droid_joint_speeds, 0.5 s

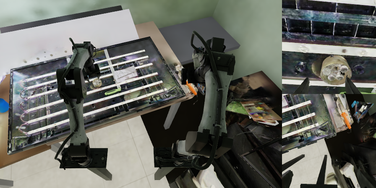R joints -12 78 99 -86 -5 -12, 273 -274 296, 43 0 -90, 2 -100 1, 92. L joints 2 135 119 -74 1 -21, 460 243 53, 1 0 -100, 39 -92 0, 52. Camera -171 -22 881, 53 -3 -85, -1 -100 2

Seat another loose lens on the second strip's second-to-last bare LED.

[0.00, 0.00, 0.00, 0.00, 0.00, 0.00, 0.00, 0.00, 0.03, -0.02, 0.01, 0.00, -0.01, 0.43]
